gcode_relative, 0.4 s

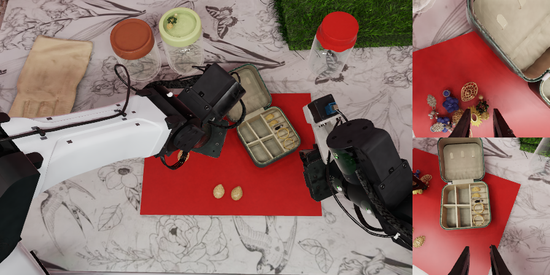R 234 -133 89, 60 32 -73, 42 -91 -5, 26. L 294 56 37, 37 -7 -93, -31 -95 -5, 26. Camera -1 4 720, 39 6 -92, 2 -100 -6

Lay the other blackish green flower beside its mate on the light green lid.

T1 G91 G1 X0.0 Y0.0 Z0.0 A0.0 B0.0 C0.0 S25.7
T2 G91 G1 X-0.3 Y-1.0 Z-9.7 A1.2 B1.1 C-0.4 S26.0
